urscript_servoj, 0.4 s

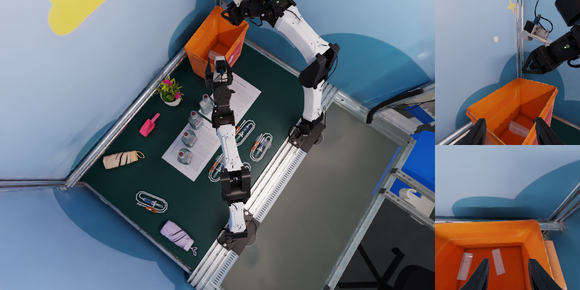R joints -12 123 130 -41 -10 -7, 589 -399 298, 83 0 -56, 1 -100 0, 40. L joints -45 133 112 28 1 2, 482 -188 305, 68 -72 11, -73 -69 -4, 55. Camera 211 167 941, 11 -14 -98, -80 -60 0
servoj([-0.2019, 2.1462, 2.2708, -0.7204, -0.1754, -0.1274]) # right
rq_move(146) # right
servoj([-0.7854, 2.3235, 1.9491, 0.4898, 0.0255, 0.0331]) # left
rq_move(104) # left

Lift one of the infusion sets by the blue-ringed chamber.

rq_move(144) # right
servoj([-0.7532, 2.0922, 1.7468, 0.1938, 0.1514, 0.1447]) # left
rq_move(110) # left
